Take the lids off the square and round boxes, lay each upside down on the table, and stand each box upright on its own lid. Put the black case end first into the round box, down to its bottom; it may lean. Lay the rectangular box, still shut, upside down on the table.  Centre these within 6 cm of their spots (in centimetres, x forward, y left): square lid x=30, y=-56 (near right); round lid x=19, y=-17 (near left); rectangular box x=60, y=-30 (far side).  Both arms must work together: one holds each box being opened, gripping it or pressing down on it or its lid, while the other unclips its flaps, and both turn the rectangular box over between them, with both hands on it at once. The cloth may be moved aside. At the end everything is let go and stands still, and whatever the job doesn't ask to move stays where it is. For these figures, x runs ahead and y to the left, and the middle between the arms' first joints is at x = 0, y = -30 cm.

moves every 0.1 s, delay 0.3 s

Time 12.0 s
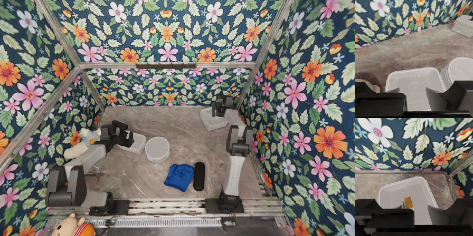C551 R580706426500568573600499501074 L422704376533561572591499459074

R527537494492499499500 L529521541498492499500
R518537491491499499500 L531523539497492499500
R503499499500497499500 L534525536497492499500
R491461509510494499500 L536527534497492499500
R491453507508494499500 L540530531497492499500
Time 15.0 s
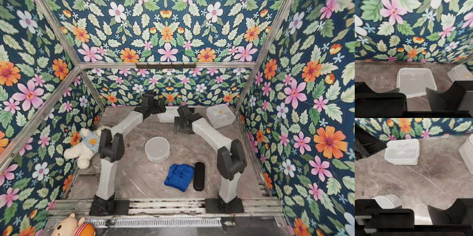C551 R503693371484586548599516505074 L467688424540552576588455485074

R456499481498505506500 L494495447468528451500
R460499484498504506500 L491497450470527453500
R471500491500504505500 L492504459476522464495
R479501497501504505500 L493506469481516475495
R488498503502504504500 L496502481488510485500
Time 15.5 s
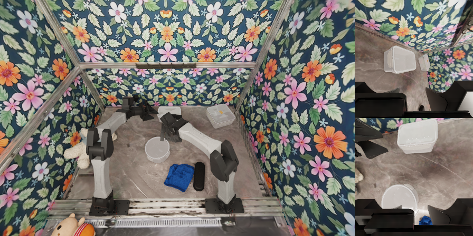C551 R485696359481588543598520502074 L461689408585533540540409491074

R494498505501503503500 L498499490493506492500
R498502502500501500500 L503501492495505496500
R501505499499500499500 L507504492495504498500
R501504499 L507505494496503499500
R500502499 L504506497498502499500
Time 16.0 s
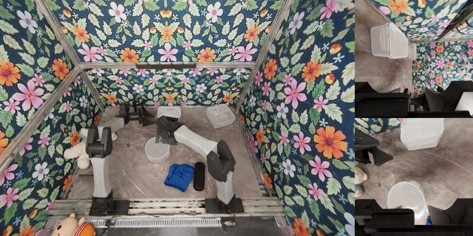C551 R480697358480588543597522499074 L461689400595519524519402502069

R500502500 L504505498
R500502500 L504506498
R500502500 L504505499
L504505499
L504505499
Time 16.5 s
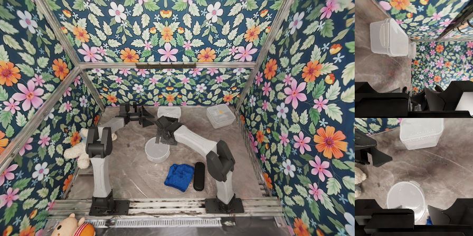C551 R480697358481588543598522499074 L461689399596519523518402504069

L504505499
L504505499
L504505499
L503505500
L501504500
L500503501
hold
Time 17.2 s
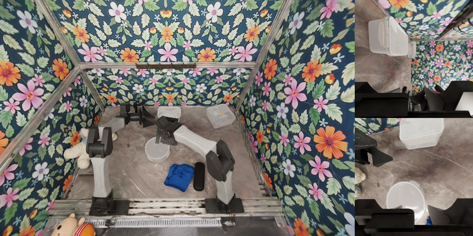C551 R480698358481588543598522499074 L462690399596518522518402504069

L500502501
L500502501
hold
hold
hold
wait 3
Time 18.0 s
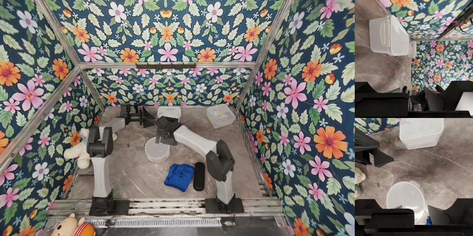C551 R480698358481588543598522499074 L462691399596518521518402505069

R499507501
R498513502500498501500
R498519501
R500521500
R502522498499499499500
R504523497498499498500
R511529492495498493493
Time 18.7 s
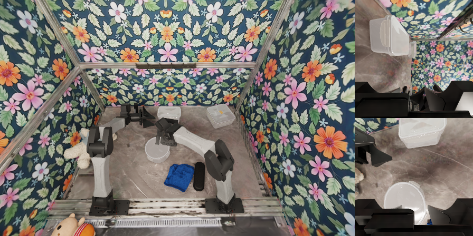C551 R480703358481588543598522499074 L462691399596518521518402505069

R518538487492498488493
R517535487492498488494
R515532490494498489500
R529529506496508488500
R543527522498518488500
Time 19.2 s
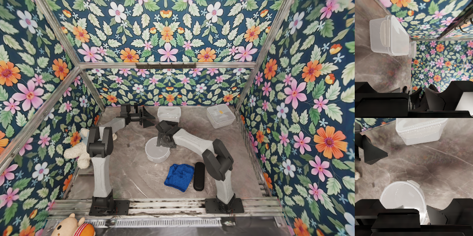C551 R480707358480588542597522499066 L462691399596518521518402505069

R548527527498523488500
R554527532498527488500
R554527531498527487500 L502505501
R552527528497527487500 L504510501502500500500
R550527527497526488500 L508525500
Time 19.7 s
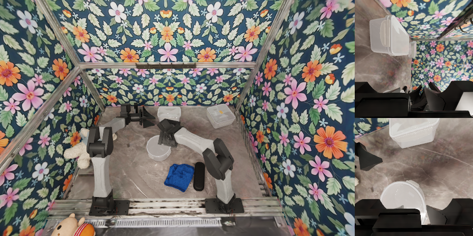C551 R484707363485589544596523486064 L462691399596518521518402505069

R550528528497527488500 L511538498
R544528520497521488500 L510548495493500501500
R536528512497514488500 L508552494491499501500
R526534494493505488500 L504538496494498501500
R519541481489499488500 L501523498496497501500
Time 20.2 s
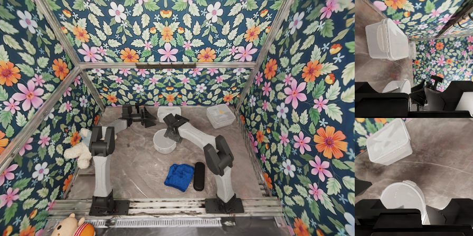C551 R493706372497589545589523461064 L464698400597516521517401497069

R519541481489499488500 L500511499497498501500
R519541482489499488500 L500507499496498501500
R521541483489500488500 L500510497494498501500
R521541483489500488500 L501512495493498501500
R521541483489500488500 L501512495493498501500
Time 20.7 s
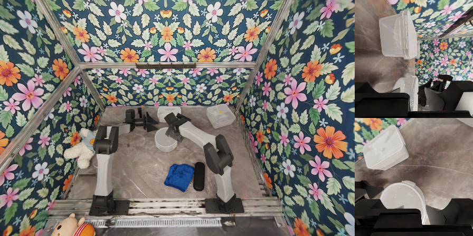C551 R493707373498589546588523459064 L465706400596516521517401498069

R521541483489500488500 L501512495493498501500
R521540483489500488500 L501511496494498501500
R521540483489500488500 L501511496495499502500
R521541483489500488500 L501510496495499502500
R521541483489500488500 L501509497496499501500
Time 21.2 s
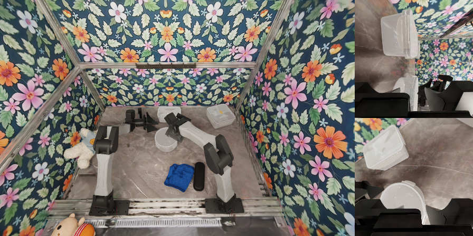C551 R493707373498589546588523459064 L465707400596516521517401500069

R521541483489500488500 L501507498498499501500
R521541483489500488500 L501507498498498501500
R521541483489500488500 L501507498498499501500
R521541483489500488500 L501508497497499501500
R521540483489500488500 L501508497496499501500
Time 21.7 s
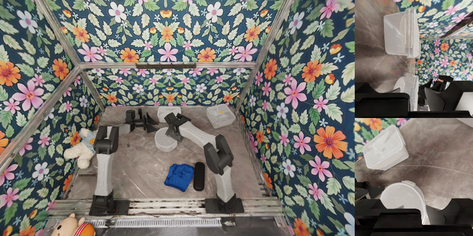C551 R493707373498589546588523459064 L465707399596517520517401502069

R521541483489500488500 L501508497496499501500
R521541483489500488500 L501507497496499501500
R521540483489500488500 L501507497496499501500
R521540483489500488500 L501507497496499501500
R521541483489500488500 L501507497496499501500
R521541483489500488500 L501507497496499501500
R521540483489500488500 L501507497497499501500
R521541483489500488500 L500506497497499501500
R521541483489500488500 L500504498
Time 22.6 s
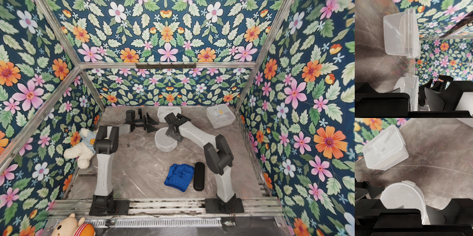C551 R493707373498589546588523459064 L465708399596517520517401502069

R521540483489500488500 L500503499
R521541483489500488500 L500503499
R521541483489500488500 L500503499
R521540483489500488500 L500503499
R521541483489500488500 L500503499
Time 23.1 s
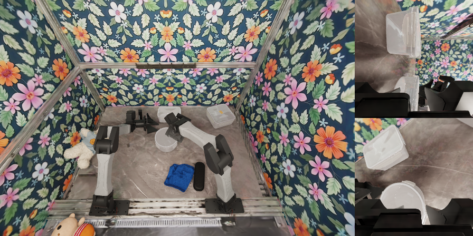C551 R493707373498589546588523459064 L465708399596518521517402504069

R521541483489500488500 L504492493503499500500
R521541483489500488500 L508481486506498500500
R521540483489500488500 L511479481506498499500
R521541483489500488500 L513470482507498499500
R521541483489500488500 L508465491506498499500
R521541483489500488500 L503467498504498499500
R521541483489500488500 L502457502505500498500
R521541483489500488500 L502447504507501498500
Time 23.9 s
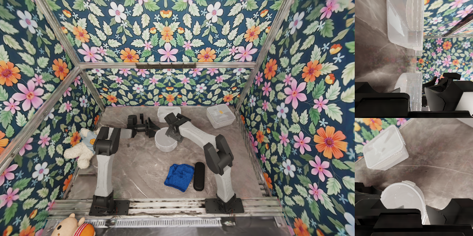C551 R493707373499589546588523459063 L469712392595519523519402504069

R521541483489500488500 L502440503508501497500
R521541483489500488500 L501435503510502497500
R521541483489500488500 L495452507507502497500
R521541483489499488500 L490472512505502498500
R521541483489499488500 L487472515507502497500
